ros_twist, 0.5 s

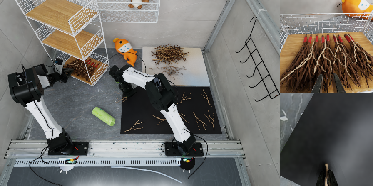R 332 -4 16, 9 -12 -99, -82 -58 0, 5. L 486 383 57, 76 -55 -36, -57 -82 3, 16. Camera -173 -47 891, 51 -2 -86, 0 -100 3

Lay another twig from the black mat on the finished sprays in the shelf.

right_twist: {linear: {x: -0.005, y: -0.010, z: 0.098}, angular: {x: 0.07, y: -0.02, z: 0.00}}
right_gripper: {position: 0.000}
left_twist: {linear: {x: -0.158, y: -0.115, z: 0.072}, angular: {x: 0.14, y: -0.06, z: -0.10}}
left_gripper: {position: 0.016}
